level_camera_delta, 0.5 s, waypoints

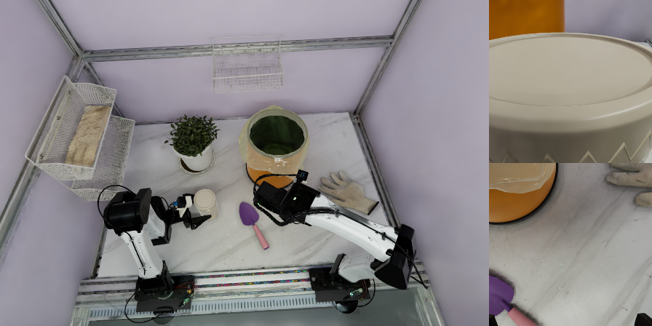R 140 795 306, 19 89 42, 92 -1 -39, 95. L -169 919 350, 95 5 30, 30 -1 -95, 77. Camera 983, -2 86 51, 100 2 0

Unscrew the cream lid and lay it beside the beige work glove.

R466493492476518524500 L507490493498494508458
